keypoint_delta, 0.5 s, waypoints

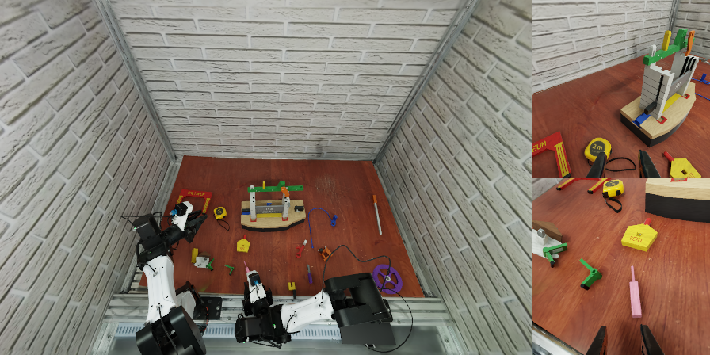R -47 865 179, -40 49 78, 91 12 39, 27. L -228 705 376, 63 22 74, 76 0 -65, 26. Camera 915, 1 79 62, 100 -2 0

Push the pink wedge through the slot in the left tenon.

R505515504514506505506499501 L500500500504499497497499503
